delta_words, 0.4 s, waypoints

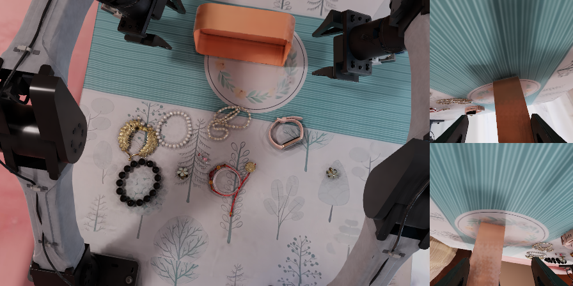R 192 677 265, -54 83 11, 0 13 -99, 69. L -78 673 315, 56 83 -9, 35 -14 93, 70. Camera 751, 0 99 15, 100 0 0

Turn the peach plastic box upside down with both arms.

R left 21 up 6 away 21 tipnear 7 cw 9 tipleft 16 open 3 L right 17 up 1 away 14 tipnear 11 ccw 9 tipright 11 open 3
